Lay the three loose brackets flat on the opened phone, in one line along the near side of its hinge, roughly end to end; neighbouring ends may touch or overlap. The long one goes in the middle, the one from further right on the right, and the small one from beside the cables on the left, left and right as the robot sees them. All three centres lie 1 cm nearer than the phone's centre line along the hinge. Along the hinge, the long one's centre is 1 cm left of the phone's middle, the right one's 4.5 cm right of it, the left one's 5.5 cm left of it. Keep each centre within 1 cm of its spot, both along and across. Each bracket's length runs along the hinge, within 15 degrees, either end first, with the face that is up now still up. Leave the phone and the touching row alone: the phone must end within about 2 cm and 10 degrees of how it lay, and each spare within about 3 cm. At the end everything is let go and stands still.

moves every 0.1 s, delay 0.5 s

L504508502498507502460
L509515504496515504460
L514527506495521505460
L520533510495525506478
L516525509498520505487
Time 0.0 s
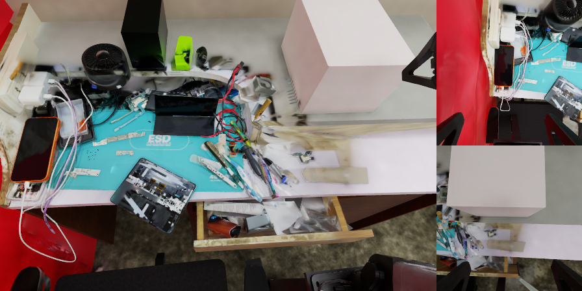C561 R583564316495585552600500509092 L405567299495588547600501509092

L516522511500519505500
L515524512501520505500
L515523510500518504500
L516525510500519504500
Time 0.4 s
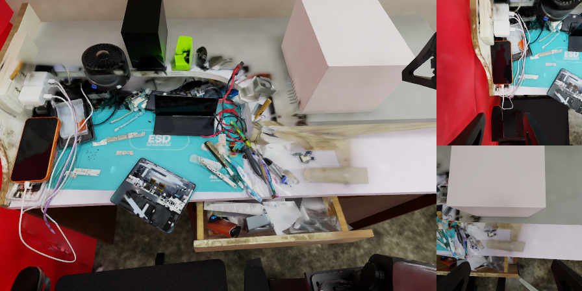C561 R583564316495585552600500509092 L408573300498591542600503497039

L517527512500520505500
L515526510500518504500
L515529510499519504500
L514532511499519505500
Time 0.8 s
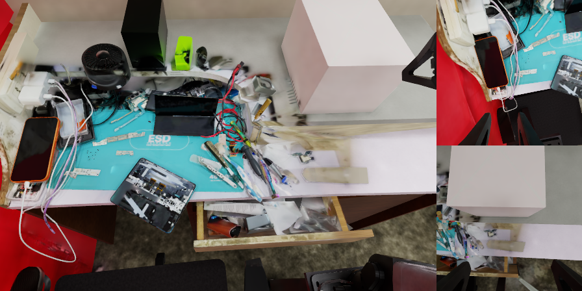C561 R583564316495585552600500509092 L413583301503593536597506478032

L513528510499518504500
L513532509498519505500
L512533510498520505500
L511530508498518504500
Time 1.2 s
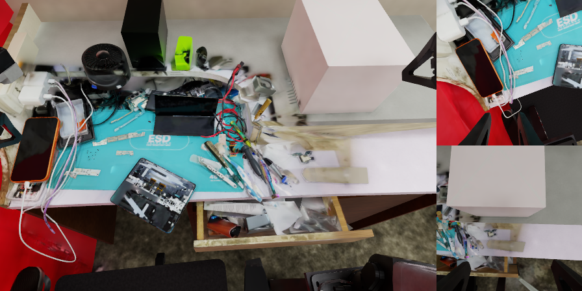C561 R583564316495585552600500509092 L418592303506594533592508461032

L511533508497520505500
L511535508498521505500
L509527506498518504500
L507528504497519505500
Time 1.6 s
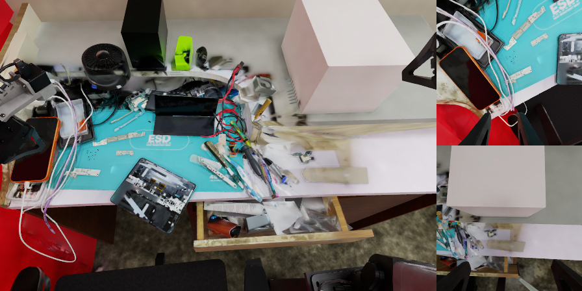C561 R583564316495585552600500509092 L421602305508595529583510446032

L506526505497522505500
L506529502496525506500
L506529500494527506500
L504519499496520505500
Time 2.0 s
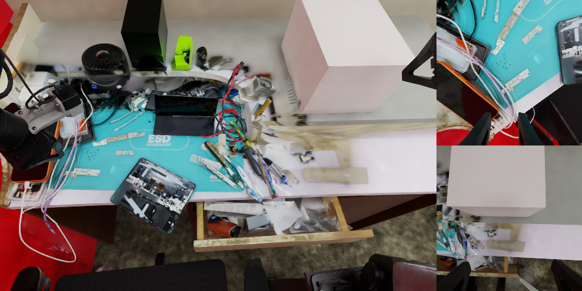C561 R583564316495585552600500509092 L425613306509597523572510431032

L503515499496521504500
L503514497495521505500
L502513496495518504500
L503512497494520504500
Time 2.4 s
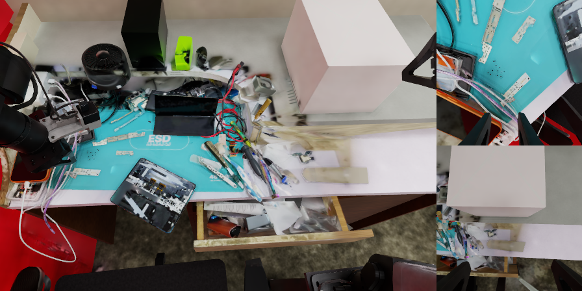C561 R583564316495585552600500509092 L426622308508598518556510418032

L502509498495520504500
L502507498495519504500
L502505499495521505500
L501504500495524505500
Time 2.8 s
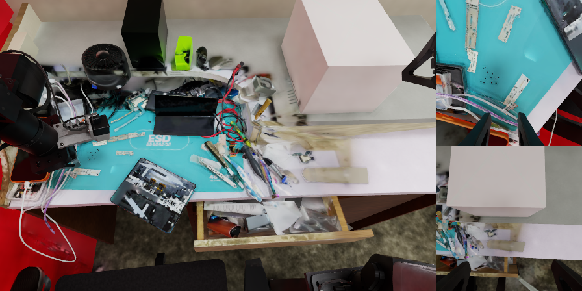C561 R583564316495585552600500509092 L427627308507599513540509409032

L501504499493526506500
L501505496491527506500
L501502493492521505500
L500500491493514503500
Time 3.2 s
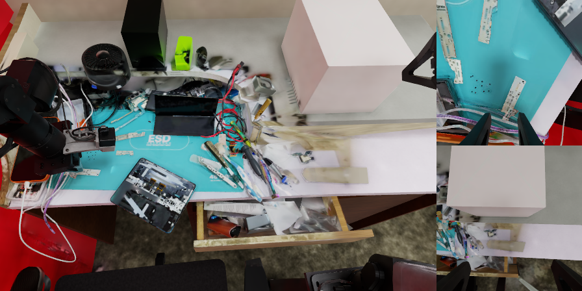C561 R583564316495585552600500509092 L427631308505600508524506403032

L500498489494508502500
L500498490494504501500
L500498490494503501500
L501498490494502501500
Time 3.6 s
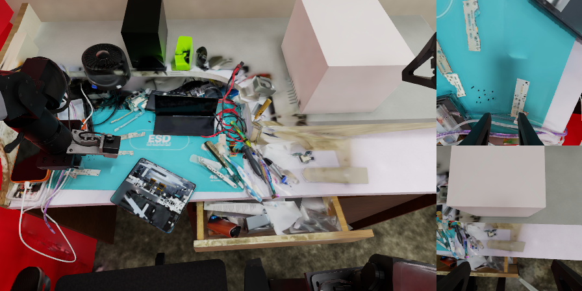C561 R583564316495585552600500509092 L427633310501600505501505400032

L501498491494502501500
L501500492495501500500
L500500494497501500500
L500501496
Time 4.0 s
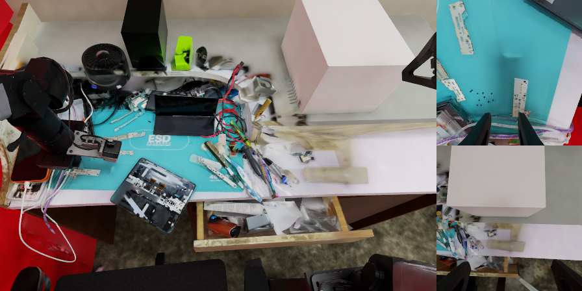C561 R583564316495585552600500509092 L427633310500600504494504400032

hold
hold
hold
L502503498
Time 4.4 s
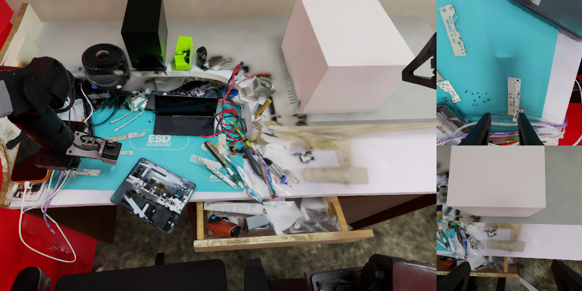C561 R583564316495585552600500509092 L427633308499600500492500400032

L504506495500499500500
L505510494
L504513495500498500500
L502511499502497500500
L501511503503496500500
L501512503503496500500
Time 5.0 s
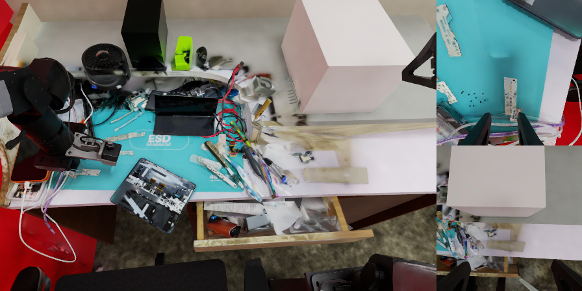C561 R583564316495585552600500509092 L427633308499600499491499400032

L501510503503496500500
L501511503502497500500
L501511503502497500500
L501512503502497500500
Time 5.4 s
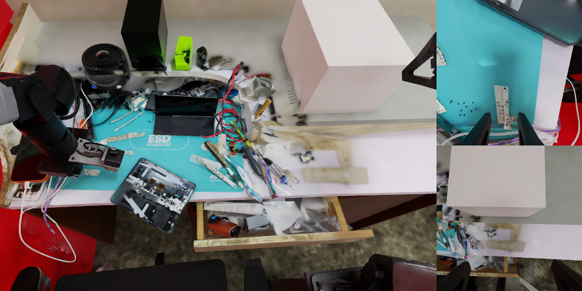C561 R583564316495585552600500509092 L428635305499600497490497401032

L501512502502497500500
L501509502502497500500
L500507502502497500500
L500506502501497500500
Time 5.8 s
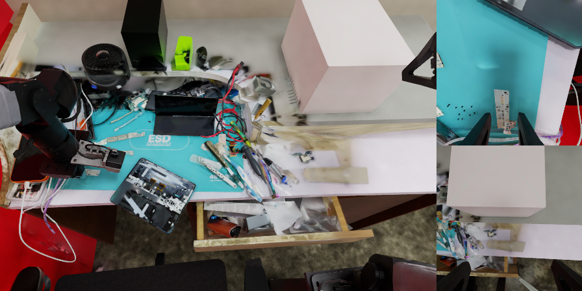C561 R583564316495585552600500509092 L429637305499600498491498400032

L500506502
L500506502
L500504501
L500503501
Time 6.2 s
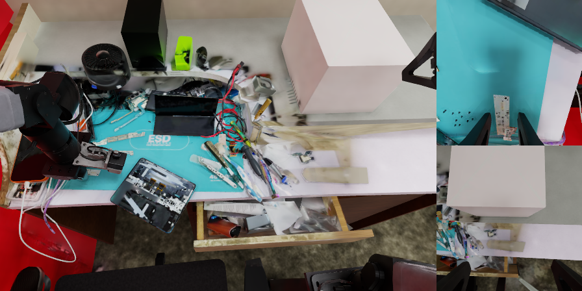C561 R583564316495585552600500509092 L429638305499600498492498400032

L500503501
L500503501
L500503501
L500503501
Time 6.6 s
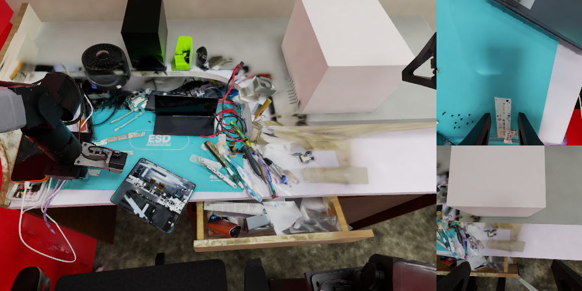C561 R583564316495585552600500509092 L429639306499600498493498400032

L500503501
L500503501
L500503501
L500503501
L500503501
L500502501501500500469
L500501501501500500469
L500501498500500500487
L500501498500500500487
L501499498500500500487
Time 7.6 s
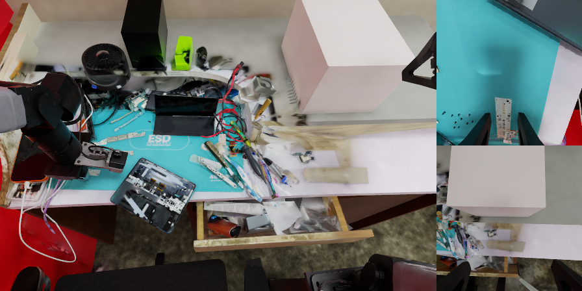C561 R583564316495585552600500509092 L429639306499600498494498400032

L502498497
L504494497
L507490497
L512480496
L516471494
L512471495
L507473500
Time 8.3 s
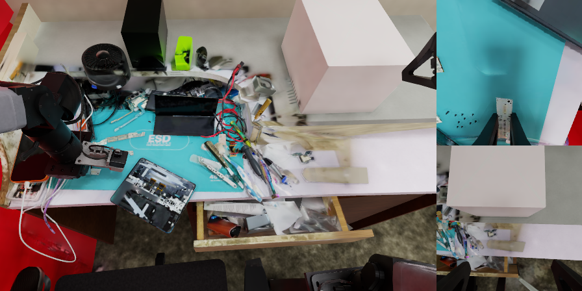C561 R583564316495585552600500509092 L429639307499600499494499400015

L502478501502499498490
L502481501
L502482502502499498490
L502482503503499498490
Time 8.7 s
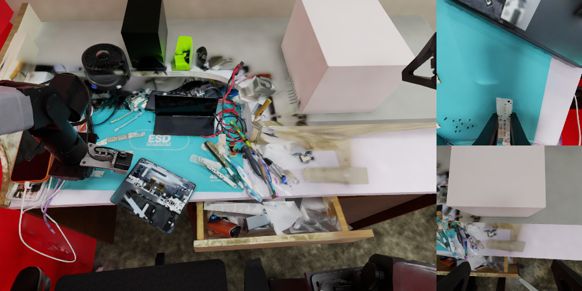C561 R583564316495585552600500509092 L432638305498600497493497400015

L502484504503499498490
L502490502
L502496500
hold
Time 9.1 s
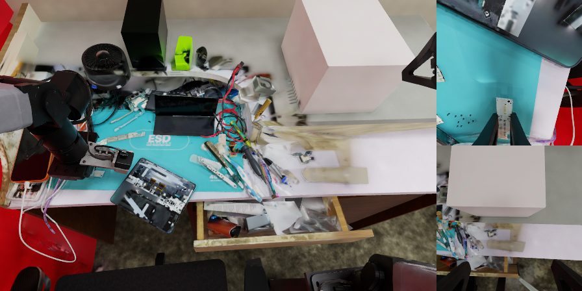C561 R583564316495585552600500509092 L432636304498600496494496400015

hold
hold
hold
hold
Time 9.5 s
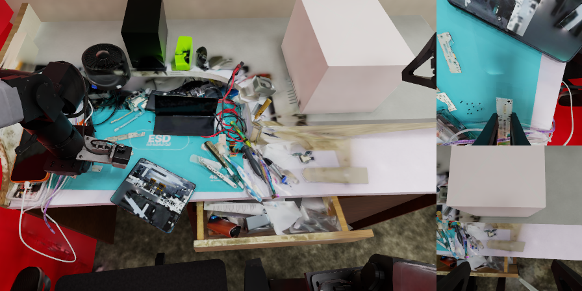C561 R583564316495585552600500509092 L433632305499600499494499400015

L510499497500504500490
L520497493500508500490
L532495487500510500490
L539494483500510500490
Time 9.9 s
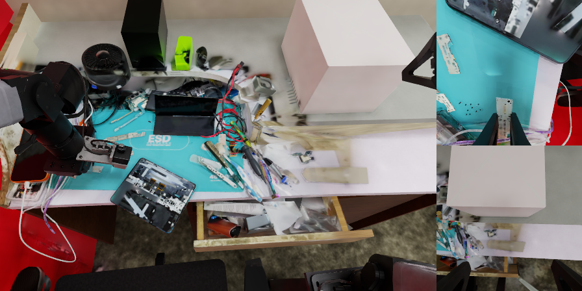C561 R583564316495585552600500509092 L433632305499600499494499400015

L535495483500507500490
L534498481499506500490
L534501479498506501490
L529502481498505501490
L529503482499506501490
L526505484499506501490
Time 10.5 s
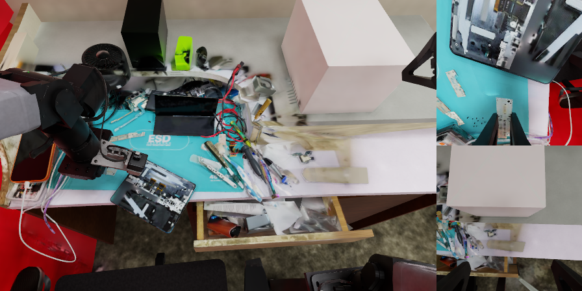C561 R583564316495585552600500509092 L444630303500600500483500401015

L519505488499505501490
L517508490499506501490
L514510492499507501490
L512511494499506501490
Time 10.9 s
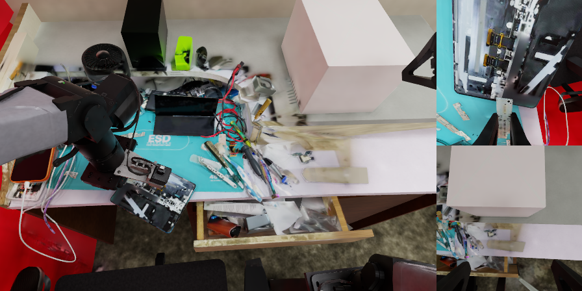C561 R583564316495585552600500509092 L455629298500600500475500403015

L511515495499508501490
L508518497499508501490
L507520498499508501490
L505523498499510502490
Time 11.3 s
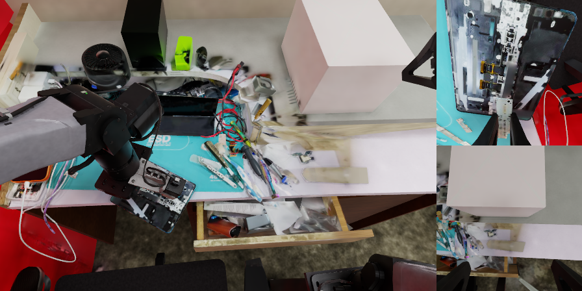C561 R583564316495585552600500509092 L462629294500600500469500405015

L503525497498511502490
L501524498499511502490
L501523499499509502490
L501522499499507502490
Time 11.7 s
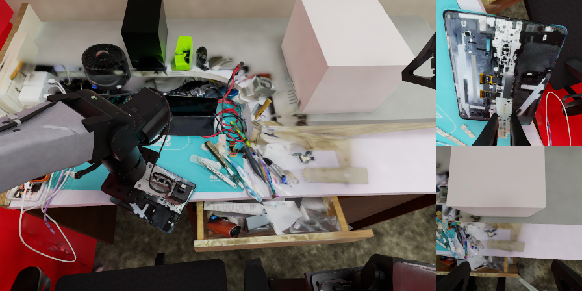C561 R583564316495585552600500509092 L465629293500600501464501407015

L501520499499506502490
L500518498499505502490
L500516498499504502490
L499516498498504502490
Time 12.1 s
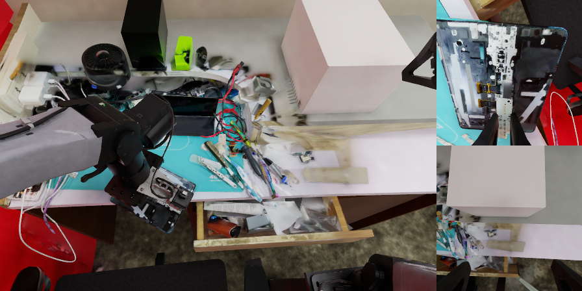C561 R583564316495585552600500509092 L466632292500600501458501409015

L499515498498504502490
L499515498498503502490
L499513498499503502490
L500508499
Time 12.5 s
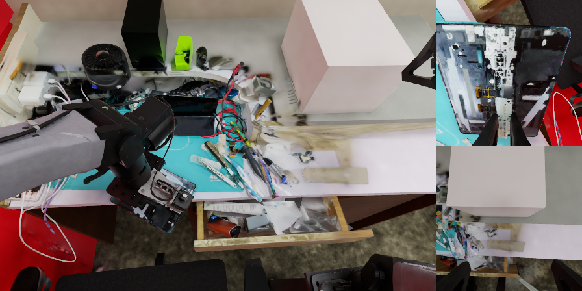C561 R583564316495585552600500509092 L466633292501600501456501410015

L500503501
hold
hold
hold
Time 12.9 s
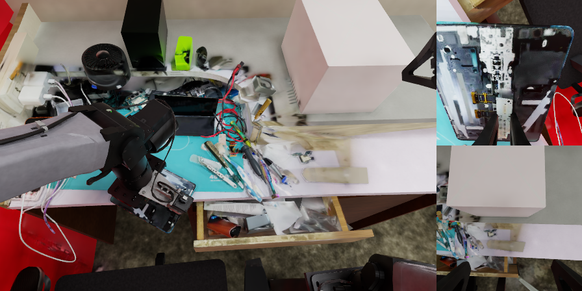C561 R583564316495585552600500509092 L466636292500600500454499411015

L498500500
hold
hold
L499500500499499501518
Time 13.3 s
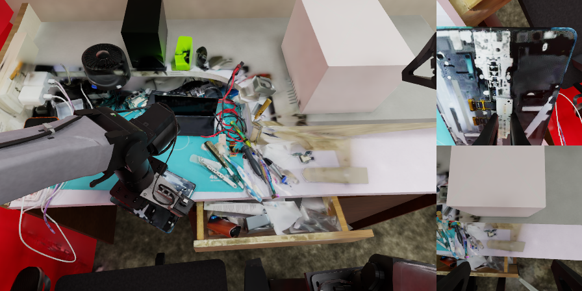C561 R583564316495585552600500509092 L467637292500600500452500412015

L499500500499499500518
L499500500499499500515
hold
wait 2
L499493500
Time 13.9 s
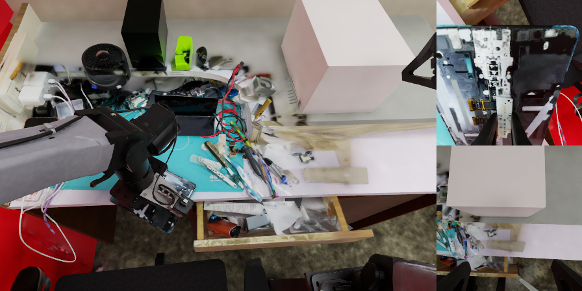C561 R583564316495585552600500509092 L466638292499600500452499412023

L498487500
L487481503500498500500
L477477507501495499500
L465477511501494499500
L460477512502495498500
L459479511503497498500
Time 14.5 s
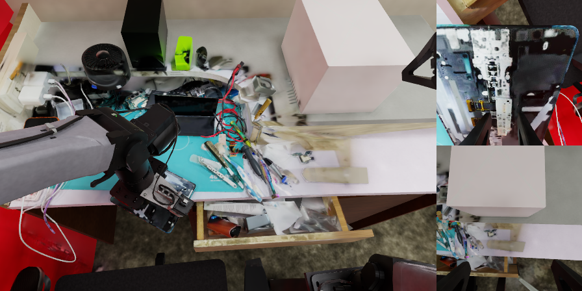C561 R583564316495585552600500509092 L466638292499600499452499412031

L458484510502499499500
L458488508502499499500
L459491506
L462492505501500499500
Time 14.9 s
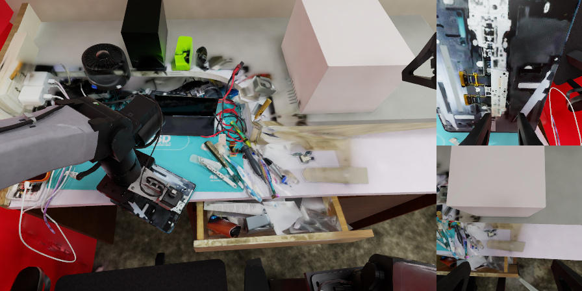C561 R583564316495585552600500509092 L458635294498600497459497409031

L466493504501500499500
L472493502501500499500
L478494502501499500500
L483495501501499500500
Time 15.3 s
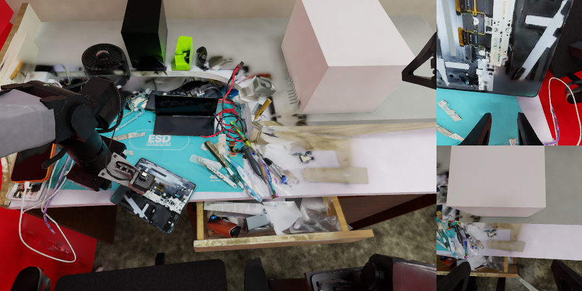C561 R583564316495585552600500509092 L445633299499600498465498406031

L486495501501499500500
L487496502502499500500
L489496502502499500500
L490497502502498500500
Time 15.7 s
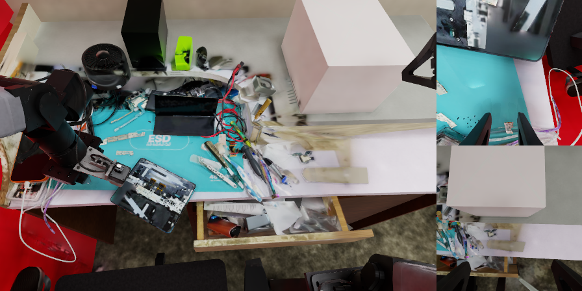C561 R583564316495585552600500509092 L434633302499600498469498405031

L490498503501498500500
L490499503501497500500
L492500503501496500500
L495500503502495500500
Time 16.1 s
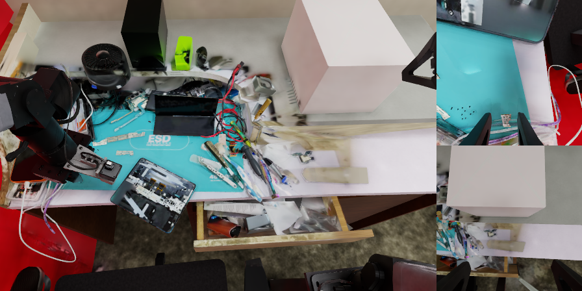C561 R583564316495585552600500509092 L429633302499600498472498404031

L497500503502496500500
L498500503502497500500
L498500503502497500500
L498500503501497500500
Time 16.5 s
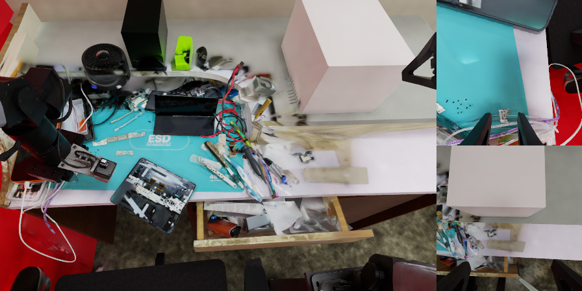C561 R583564316495585552600500509092 L427633302499600498475498403031

L498500502501497500500
L498500502
L499500502
hold
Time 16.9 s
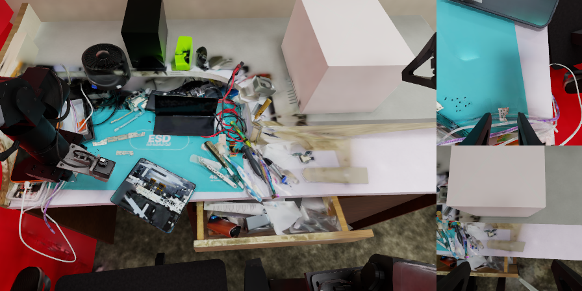C561 R583564316495585552600500509092 L426633302499600498476498403031

hold
hold
hold
L500508500
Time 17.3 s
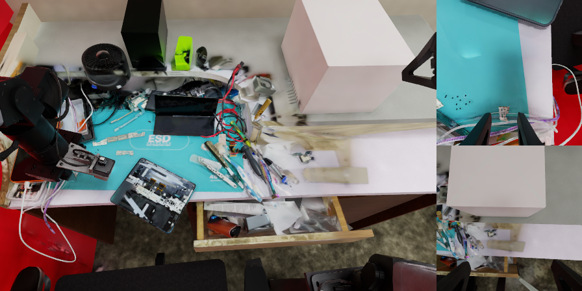C561 R583564316495585552600500509092 L426633303499600498478498402031

L500515501
L498517500
L496516500
L492510502
L490506503
L491505501
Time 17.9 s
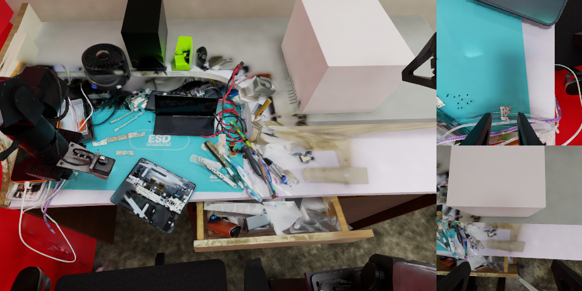C561 R583564316495585552600500509092 L426633303499600499479499402031

L492504500
L493503500500503500500
L494503499500503500500
L495503499499503500500
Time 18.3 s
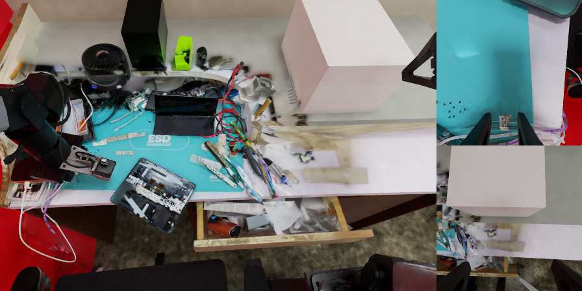C561 R583564316495585552600500509092 L424637304499600499481499402031

L497504499499503500500
L498505498499503500500
L498505499499503500500
L499505498499503500500
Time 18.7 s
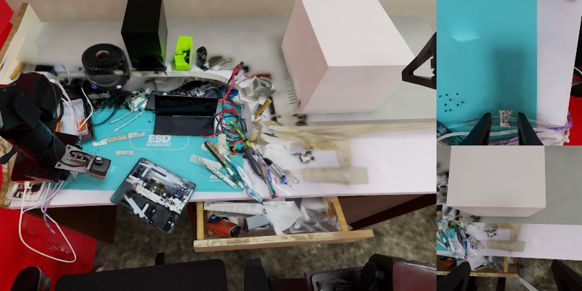C561 R583564316495585552600500509092 L421638305499600500482500402031

L499504498499503500500
L500503498499503500500
L500503497499503500500
L500503497499503500500
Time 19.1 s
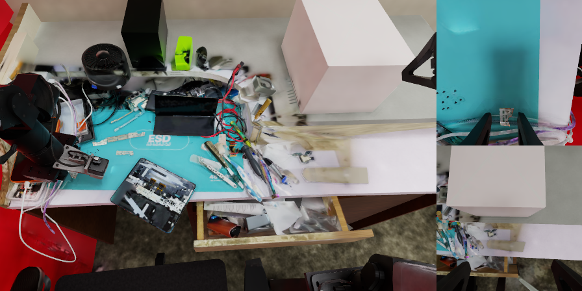C561 R583564316495585552600500509092 L420639305499600500482500402031

L500503497
L500502498
L500501498
L500501498
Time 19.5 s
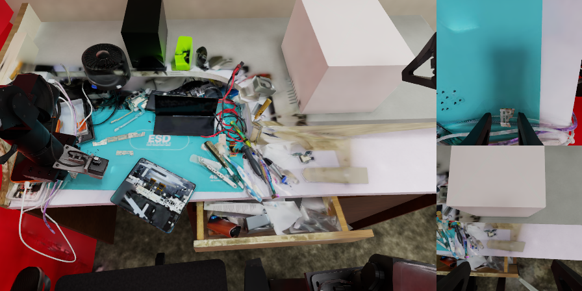C561 R583564316495585552600500509092 L420639305499600500482500402031

L500501498
hold
L500501498
L500501498
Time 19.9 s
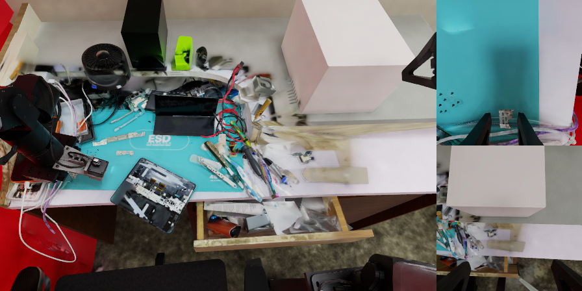C561 R583564316495585552600500509092 L420639305499600500480499402031

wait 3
L500501498499500500469
L500500498499500500469
L500497499500500500488
L500497500500500500488
L501496499500500500488
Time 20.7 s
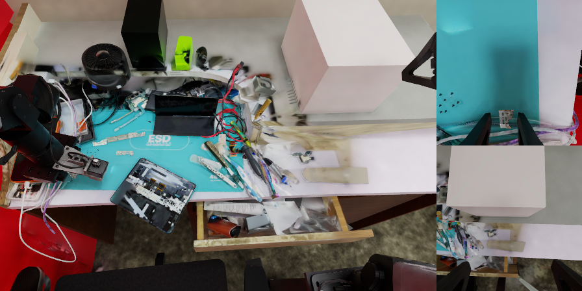C561 R583564316495585552600500509092 L420639305499600500479499402031

L502494499
L510494498
L518493496
L522490495
L526487494
L521487494500498498490
L519478494500497497490
L519468495501497497490
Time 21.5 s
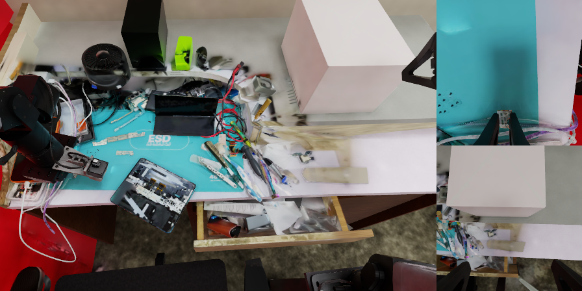C561 R583564316495585552600500509092 L420639305499600499479499402013

L517468498502497497490
L514470503504497497490
L510475506505497497490
L508479506504498497490
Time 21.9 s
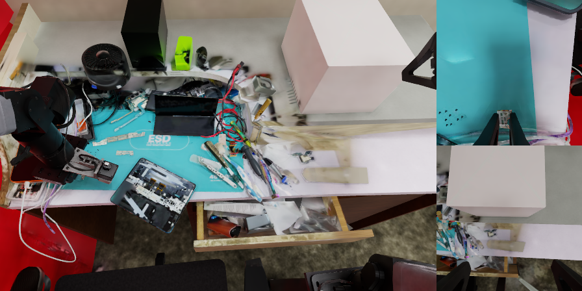C561 R583564316495585552600500509092 L425639303497600498477497403013

L508479507505498497490
L508479508505498497490
L508482507505499497490
L506489504503499498490
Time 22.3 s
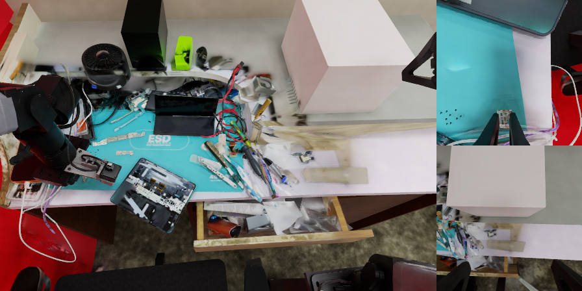C561 R583564316495585552600500509092 L427637301496600495478494403013

L503497500
hold
hold
hold
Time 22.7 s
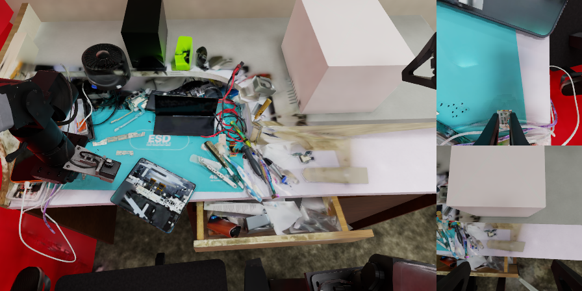C561 R583564316495585552600500509092 L428633302498600497479497402013

hold
L511498499500504500490
L521496497500507500490
L534494494500508500490
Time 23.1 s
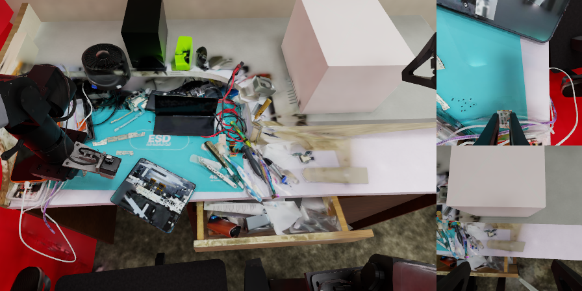C561 R583564316495585552600500509092 L429631302499600499480499402013

L540492493500508500490
L534492494501505500490
L532494494501505500490
L529497494501504500490
L522498496501503500490
